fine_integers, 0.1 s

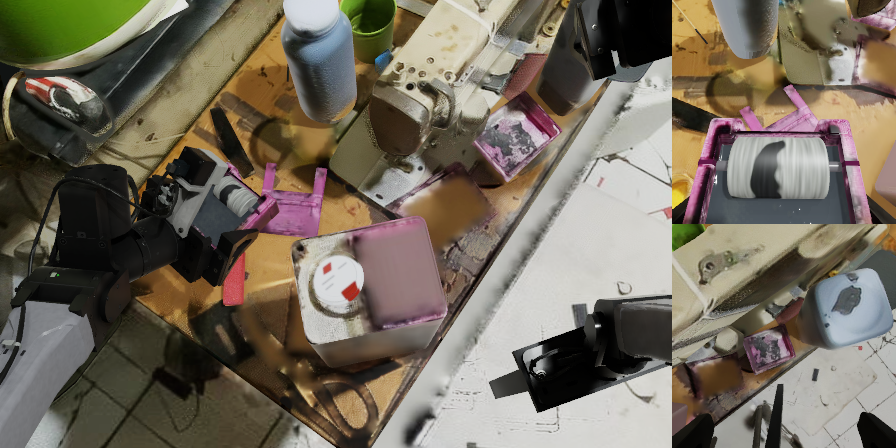R 276 -359 295, 46 0 -89, -3 -100 -1, 92. L 303 84 107, 32 -68 -66, -86 -50 10, 89. Camera 7 -11 853, 30 -4 -95, -32 -94 -6
27567,-35865,29520,-30499,521,-7351,9200,30318,8379,10677,21788,-11963,9105,8878

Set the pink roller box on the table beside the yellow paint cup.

27564,-35864,29527,-30498,522,-7354,9200,32182,10557,11782,21941,-11153,11335,7790
